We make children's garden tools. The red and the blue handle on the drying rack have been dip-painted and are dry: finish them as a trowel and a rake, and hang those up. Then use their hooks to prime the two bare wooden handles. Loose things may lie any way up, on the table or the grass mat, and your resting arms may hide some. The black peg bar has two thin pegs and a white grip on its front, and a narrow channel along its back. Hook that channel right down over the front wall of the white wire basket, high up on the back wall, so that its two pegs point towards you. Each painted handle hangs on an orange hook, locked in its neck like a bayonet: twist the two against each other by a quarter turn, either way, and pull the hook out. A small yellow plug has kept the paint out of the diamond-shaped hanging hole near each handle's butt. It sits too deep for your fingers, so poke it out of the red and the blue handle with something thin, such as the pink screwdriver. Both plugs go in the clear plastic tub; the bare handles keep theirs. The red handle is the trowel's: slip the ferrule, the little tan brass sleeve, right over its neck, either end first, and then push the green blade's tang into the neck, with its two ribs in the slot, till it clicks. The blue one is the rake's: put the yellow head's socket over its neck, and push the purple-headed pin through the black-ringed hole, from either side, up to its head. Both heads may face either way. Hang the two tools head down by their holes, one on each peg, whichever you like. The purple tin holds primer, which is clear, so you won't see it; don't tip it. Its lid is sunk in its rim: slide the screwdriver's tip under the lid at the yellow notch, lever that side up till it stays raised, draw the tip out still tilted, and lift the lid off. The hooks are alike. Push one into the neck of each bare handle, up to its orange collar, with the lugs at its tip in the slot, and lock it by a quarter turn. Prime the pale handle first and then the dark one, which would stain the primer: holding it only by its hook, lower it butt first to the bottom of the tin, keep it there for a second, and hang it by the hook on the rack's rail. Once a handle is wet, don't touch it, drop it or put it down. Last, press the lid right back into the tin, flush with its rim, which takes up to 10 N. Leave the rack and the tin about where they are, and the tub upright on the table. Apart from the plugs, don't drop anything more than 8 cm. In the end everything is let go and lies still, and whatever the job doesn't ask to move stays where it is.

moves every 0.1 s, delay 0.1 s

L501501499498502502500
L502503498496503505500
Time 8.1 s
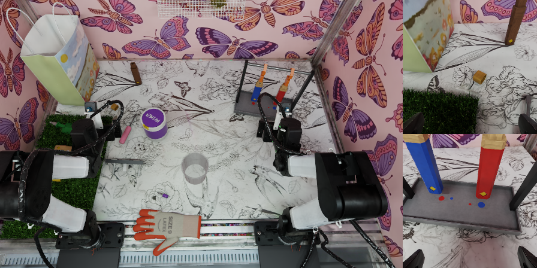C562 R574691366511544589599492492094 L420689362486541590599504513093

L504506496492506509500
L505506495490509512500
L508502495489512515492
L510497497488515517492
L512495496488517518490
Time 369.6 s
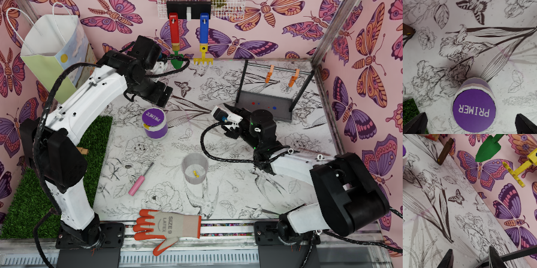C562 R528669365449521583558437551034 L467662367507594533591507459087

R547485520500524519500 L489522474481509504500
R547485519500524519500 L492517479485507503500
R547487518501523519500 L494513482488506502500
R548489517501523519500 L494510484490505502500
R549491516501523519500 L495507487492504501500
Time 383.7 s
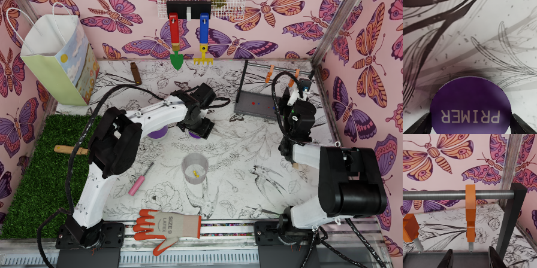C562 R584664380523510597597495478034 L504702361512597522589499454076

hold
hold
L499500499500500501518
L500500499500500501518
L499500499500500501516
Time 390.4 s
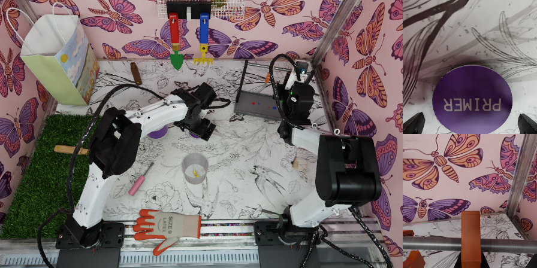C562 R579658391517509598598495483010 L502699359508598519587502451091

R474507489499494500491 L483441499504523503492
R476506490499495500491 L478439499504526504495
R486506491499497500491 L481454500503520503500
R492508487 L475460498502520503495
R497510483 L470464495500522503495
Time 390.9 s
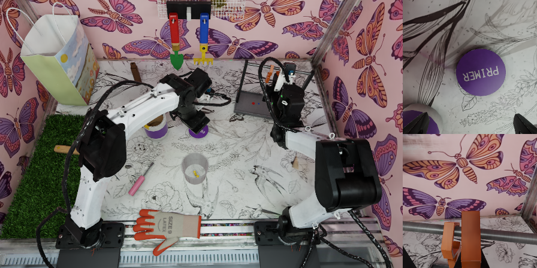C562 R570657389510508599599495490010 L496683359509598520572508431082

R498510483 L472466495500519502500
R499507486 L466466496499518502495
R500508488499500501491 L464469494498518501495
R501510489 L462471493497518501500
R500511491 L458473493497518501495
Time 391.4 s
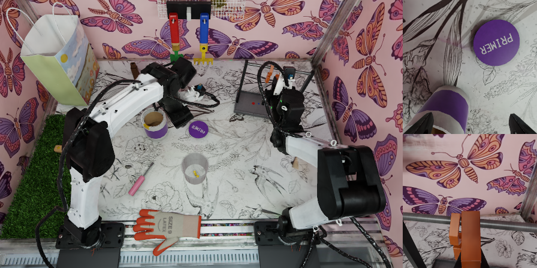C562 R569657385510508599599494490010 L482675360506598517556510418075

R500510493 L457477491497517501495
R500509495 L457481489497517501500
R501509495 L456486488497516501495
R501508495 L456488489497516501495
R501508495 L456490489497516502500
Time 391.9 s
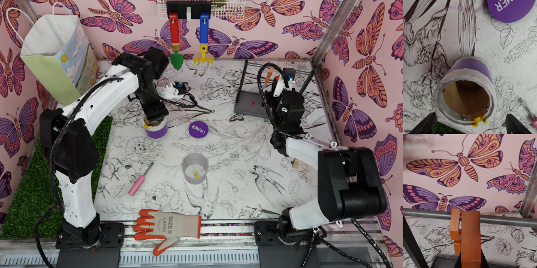C562 R569658384510509599599494491010 L463671360504599513542510410066

R500507496 L457493489498515502500
R500503498 L457496488499515502500
L457498489499514503500
L457499490500514504491
L457501491501513505491
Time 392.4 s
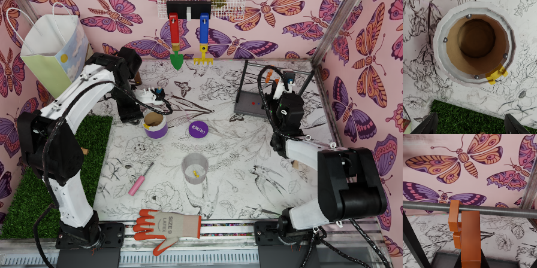C562 R569659383510509599599495491010 L445672358500600508529508405062

L457504489501513505495
L471500493502510503500
L471501493503510504495
L469502492503511505495
L462506487501511506500
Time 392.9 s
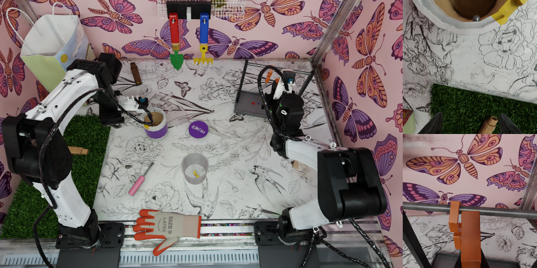C562 R569659383510509599599495490010 L431676355495600507518507402053

L456507488501511506500
L456508488501511507500
L458508488502512507500
L459508488502512508500
L459508488502512508500
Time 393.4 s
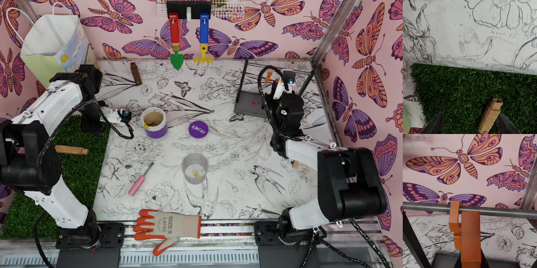C562 R569659383510509599599495490010 L414682350486599505507506400053

L459509488502512508500
L461509487501511507500
L465508488501510507500
L470505490501509506500
L479502493502507505500
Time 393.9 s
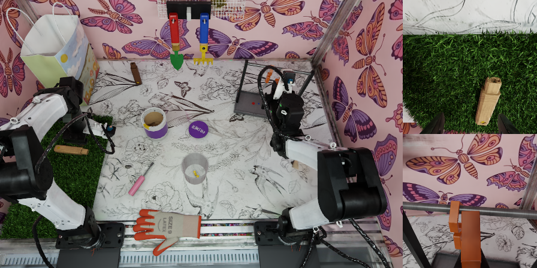C562 R569659383510509599599495490010 L399688344479598505497504400053

L483500493501505503500
L486500493501504503500
L487500492501503502500
L489500491
L491499493500502501500
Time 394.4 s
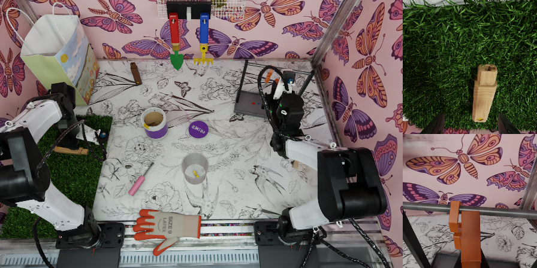C562 R569659383510509599599495490010 L394690342476597505493504400053

L492498493
L493499493
L493500491500501501500
L495499492
L497497494
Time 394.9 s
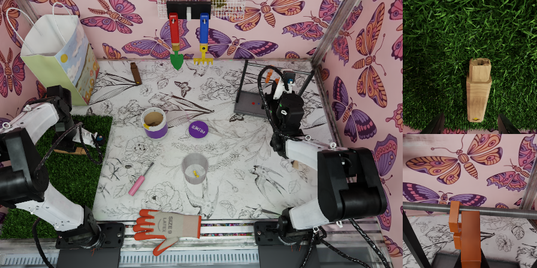C562 R569659383510509599599495490010 L391692341475597505492503400053

L498496496
L498495496
L499496496
L499496495
L500496496
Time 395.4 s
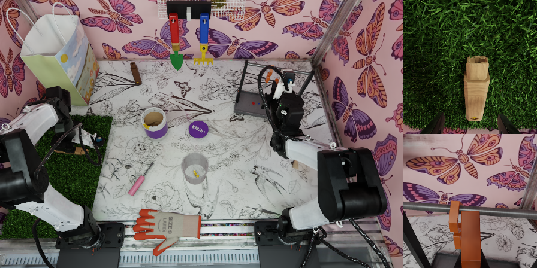C562 R569659383510509599599495490010 L391691340474596506492504400053

L500498497
hold
L501501498
L501501498
L501501499
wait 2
L499504502
L498508504501501500500
L497515504
L496520503500500499500
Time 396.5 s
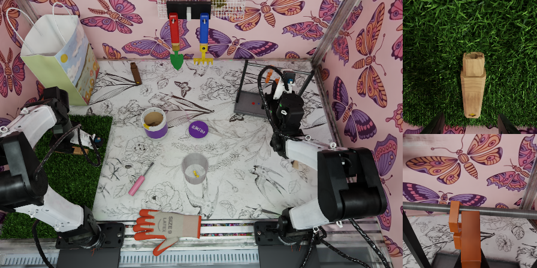C562 R569659383510509599599495490010 L390691339473596506491504400053

L496519503
L496518504
L498517505
L498516505
L499515505
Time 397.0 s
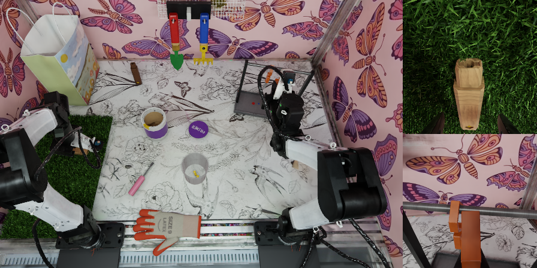C562 R569659383510509599599495490010 L388696339473596506492504400053

L499515503499500499500
L500515502
L500514501
L500511501
L500508502
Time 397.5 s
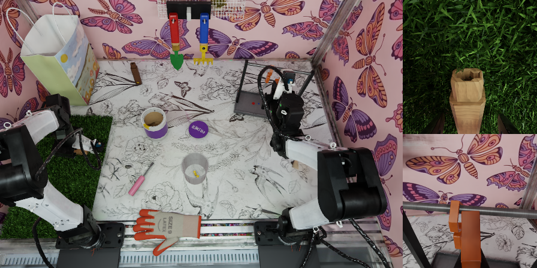C562 R569659383510509599599495490010 L388699338474596505492503400053

L500507503
L501507502
L501506502
L501504501
L501502501
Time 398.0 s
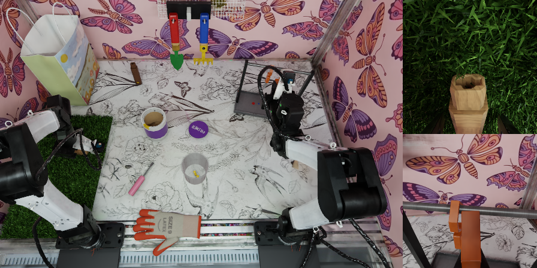C562 R569659383510509599599495490010 L388700339474596505492503400053

hold
hold
L501501500499500499460
L500500500499500500460
L500500500499500500466
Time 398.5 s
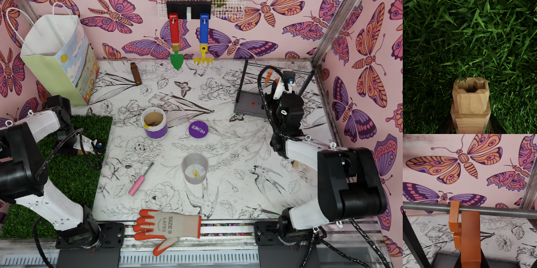C562 R569659383510509599599495490010 L388701339474597505492503400025

L500499500499500500476
L500499500500500500476
L500499500500500500476
R496500498499499501491 L501494496498500499490
R492501495 L502489492496500499490
R482499489498498503491 L508478495499498497490
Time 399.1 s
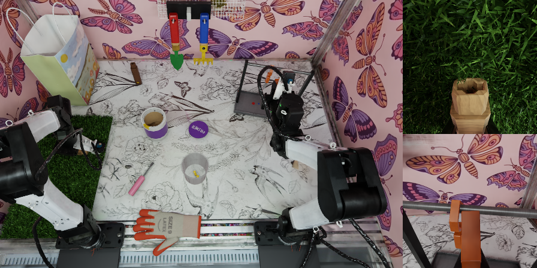C562 R568660383509510599599495491010 L388701339475597504492502400026

R475496483498497504491 L512467502503495496490
R469489480499495506491 L522465505508492494490
R467486479500495507491 L530467506512490492490
R468488480500495507491 L535474503512489490490
R468490480499495506491 L538481501511488488490
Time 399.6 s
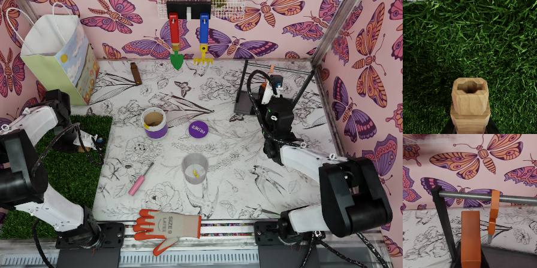C562 R554658376499512599600500501010 L395692339482598507498507400026

R468490480499494506491 L541485498510488487490
R467489480499494506491 L543487497510488486490
R466487480499494507491 L543487498510488485490
R466487480499493507491 L542486499511487485490
R467486482499493507491 L542487500510487485490
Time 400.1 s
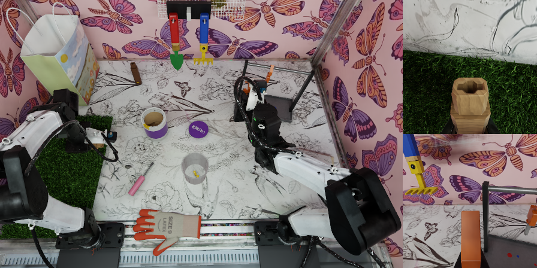C562 R538656368486515598599505513010 L409689337496599515511515402026

R467482482500493508491 L542487500510488484490
R465479482501493508491 L541486502511488484490
R464474483501493509491 L540487503511487483490
R464471483502493509491 L540485504511488483490
R465469483501494509491 L540485505511488482490
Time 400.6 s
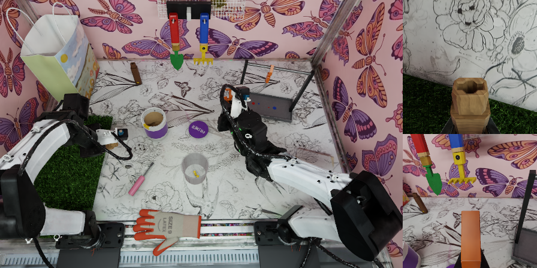C562 R524655361474517595596511525010 L422687334509597521523518405026

R466471482501494509491 L540484506511488482490
R466471481501493509491 L540484506511489482490
R467472481500493509491 L540483507511489481490
R467472480500493509491 L539482507511489481490
R466471480500493509491 L539481508511490480490
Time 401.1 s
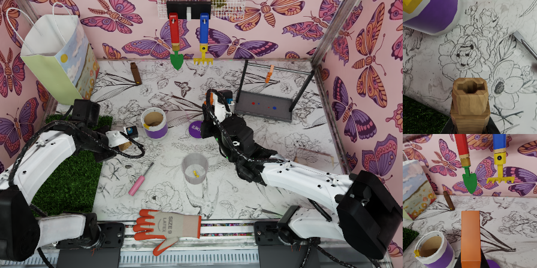C562 R507649352459515590591518538010 L437685331526592529538518409026

R465473480500493509491 L540480508511490479490
R466475481499493509491 L539479508511491479490
R465478481499493508491 L542477508510490477490
R465479480498493508491 L545474508511490475490
R473480485499495507491 L538475509510492478490
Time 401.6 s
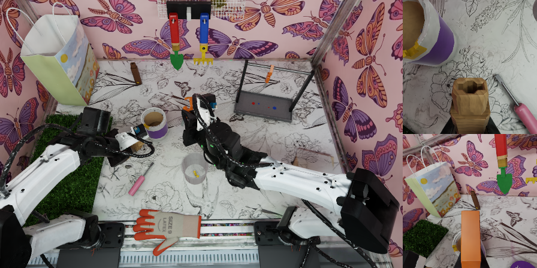C562 R492644343447513584584525549010 L451682329541583537550513414026

R478485488500497507491 L539472508510492476490
R482489491500498506491 L539471508510492476490
R485490494501499506491 L534473507509494479490
R490490497501500506491 L532473506509495480490
R494488501501501506491 L528473507508495481490
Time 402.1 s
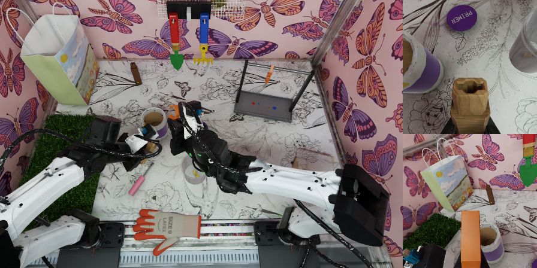C562 R485645338442514581581527553010 L462680327554573542557505418026

R496489502501501505491 L526475505508496482490
R496490502501501504491 L521476505508497485490
R497489502501501504491 L517476505508498488490
R497488502502501505491 L515477504507499489490
R498487502502501505491 L515477503507499490490
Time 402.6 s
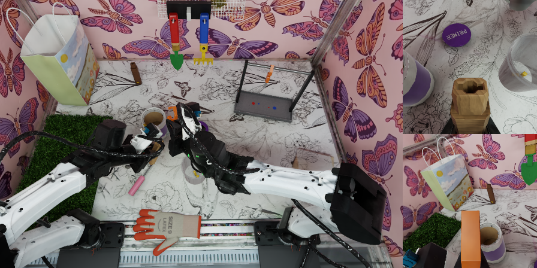C562 R484646338443514581581527552010 L468678326560567543559498420026

R498487502502501505491 L513479502506499491490
R498488502501500504491 L512478504507500492490
R498490502501500504491 L510477506508500493490
R498491501501500503491 L509475508508500493490
R498492501 L509475508509500494490
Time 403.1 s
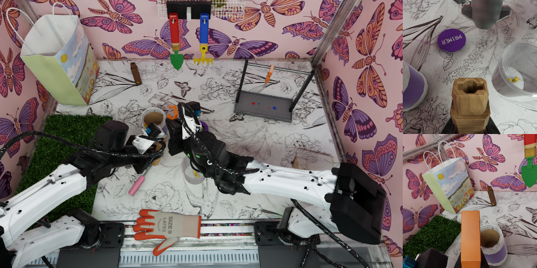C562 R484644338443512581580529552010 L470677325563565542559495420026

R499494501 L508475509509500494490
R500497501 L508475509509500494490
L507475510509499494490
L507475510509499494490
L507475510509499494490
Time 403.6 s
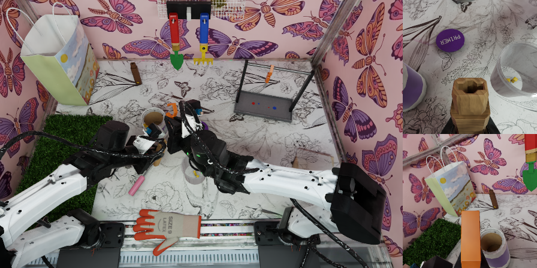C562 R484642338443510581580530553010 L471677324563565542559495419026

L506476510509499494490
L504481508507499496490
L502489505504500498490
L501497502
hold
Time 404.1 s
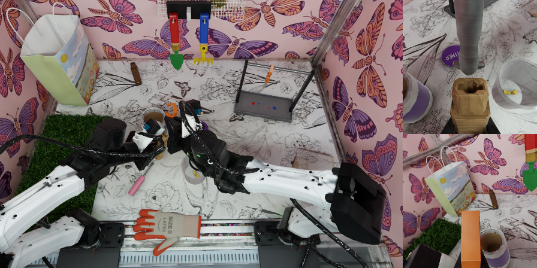C562 R484642338443510581580530553010 L472671327566558547559498419026

L499503500
L499503499
L499503499
L499503499
L499503499
L499503499
L499503499
L500503499
L500503499
R500503499 L500503499
R499504499 L499502499
R499506499
R499508500499500499491
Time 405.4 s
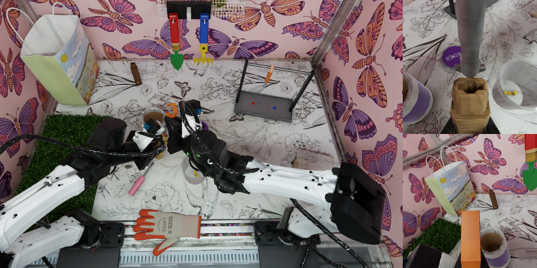C562 R484643338443510581580530553010 L472671327566558547559498419026

R499508499
R499507499
R500506499
R500506499
R499506499
R499507499
R499506499
R500505499
R500504499
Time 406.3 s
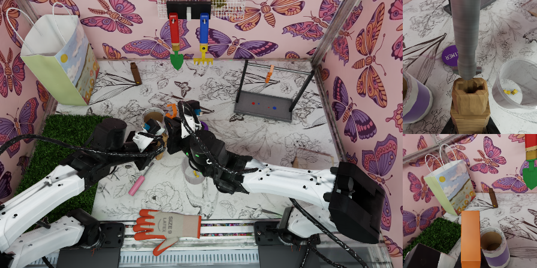C562 R483644338443511581580530552010 L472671326566559547559498419026

R500503499
hold
hold
hold
hold
R500502500500501501491
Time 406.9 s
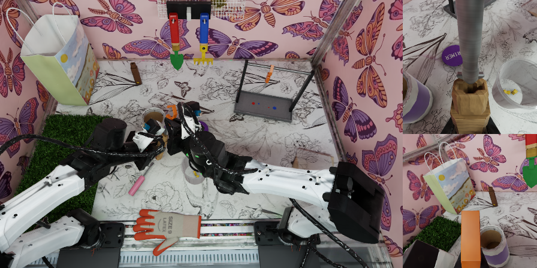C562 R483645338442511581580529553010 L472671326566559547559498419026

R500504499499501502491
R500504500
R501502501
R502499502
R502499502
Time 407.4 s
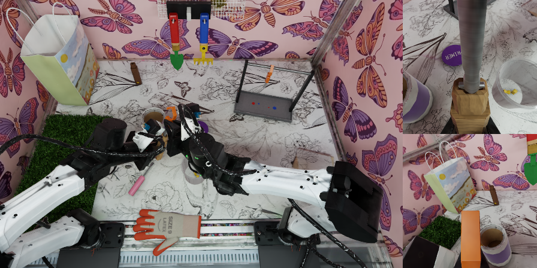C562 R483646337442511581579531552010 L472671326566559547559498419026

R502499501
R502499501
R502499502
R502499501
hold
hold
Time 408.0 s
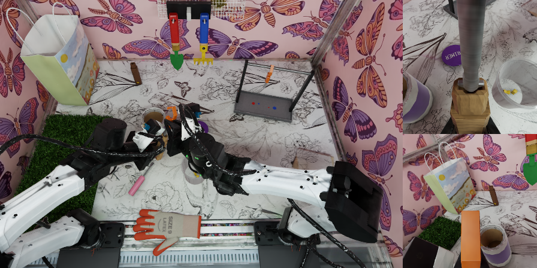C562 R483646338443511581580531552010 L472671326566559547559498419026

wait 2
R499502499
R498505498
R497507498
R496509497
R495508497
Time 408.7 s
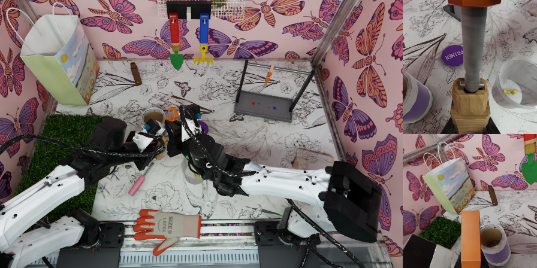C562 R483647337443511582580531551010 L472671326566559547559498419026

R496507497
R497504498
R497502499
R497502499
R497502499
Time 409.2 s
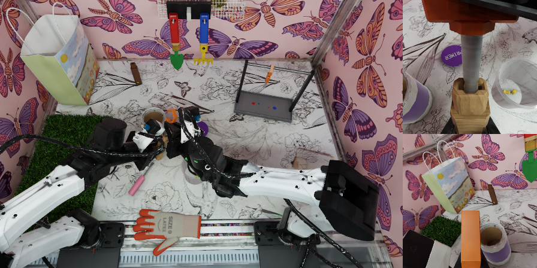C562 R483648337443511582580531551010 L472671326566559547559498419026

R498501499
hold
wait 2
R498502499500499500508 L500499501501499499508
R498505498 L501499501
R497508497499499499500 L501498502
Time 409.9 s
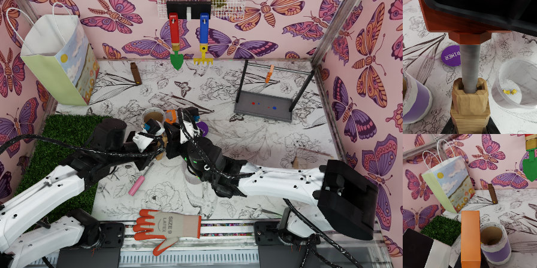C562 R482649337443511582580531551010 L472671326566559547559498419026

R497511497 L501497502
R497511497499499498500 L501497502
R497512496 L501496503501500499500
R498511497 L501496503
R498510497 L501496503
